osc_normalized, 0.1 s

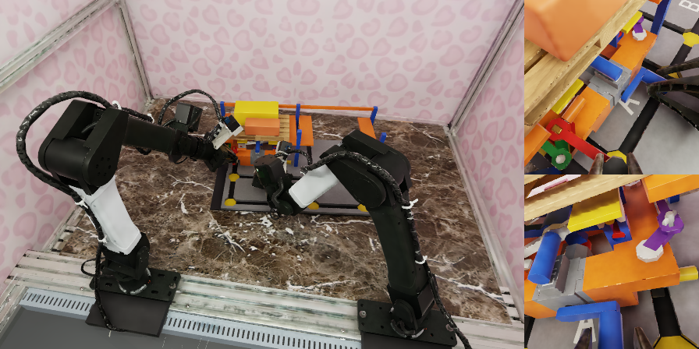R 383 43 43, 87 24 -42, 9 -94 -34, 29. L 368 150 95, 48 -60 -64, -78 -63 0, 17. Camera -278 -32 746, 67 10 -74, 15 -99 0

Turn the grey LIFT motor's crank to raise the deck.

[0.000, 0.000, 0.000, 0.000, 0.000, 0.000, 0.49, 0.000, 0.000, 0.000, 0.000, 0.000, 0.000, 0.75]
